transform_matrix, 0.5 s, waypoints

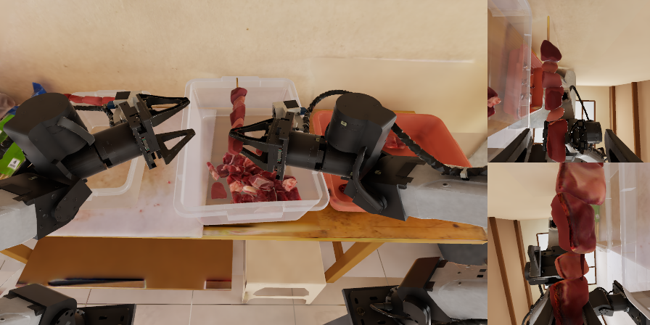R 240 -3 247, 35 93 -7, -7 -5 -100, 22. L 276 84 262, 48 -88 -1, 2 -1 100, 68. Camera -59 11 570, 61 -5 -79, -7 -100 2
right matrix: 0.935 -0.073 0.348 0.240 -0.352 -0.048 0.935 -0.003 -0.051 -0.996 -0.071 0.247; gripper: 0.022
left matrix: 0.875 0.015 0.483 0.276 0.483 -0.007 -0.875 0.084 -0.010 1.000 -0.014 0.262; gripper: 0.068

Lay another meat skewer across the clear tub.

right matrix: 0.941 -0.018 0.339 0.238 -0.339 -0.013 0.941 -0.002 -0.013 -1.000 -0.018 0.265; gripper: 0.000
left matrix: 0.884 0.004 0.468 0.274 0.468 0.004 -0.884 0.082 -0.006 1.000 0.002 0.265
